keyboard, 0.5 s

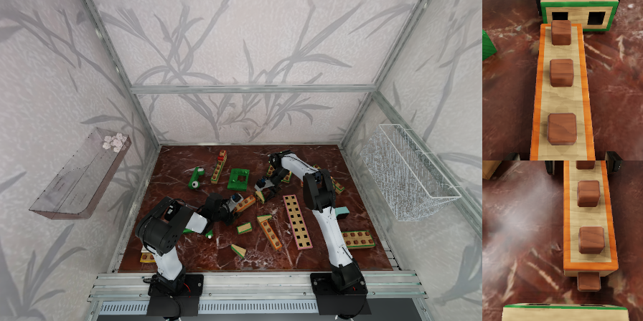R 98 864 492, -57 70 -42, -58 1 81, 63. L -24 871 421, 65 59 48, 59 0 -81, 52. Camera 886, -1 77 64, 100 1 0

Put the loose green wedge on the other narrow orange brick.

R> r1 x42 L> a1 f2 x40
